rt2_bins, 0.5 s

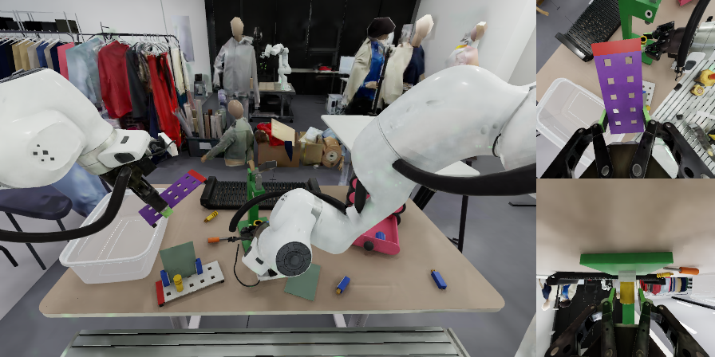R 479 16 62, 83 20 -51, -24 97 0, 45. L 368 256 224, 30 -30 -91, -71 -71 0, 70. Camera -118 11 589, 86 -3 -50, -2 -100 2

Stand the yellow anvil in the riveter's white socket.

0 128 129 128 128 128 128 1 128 128 128 128 128 128 162
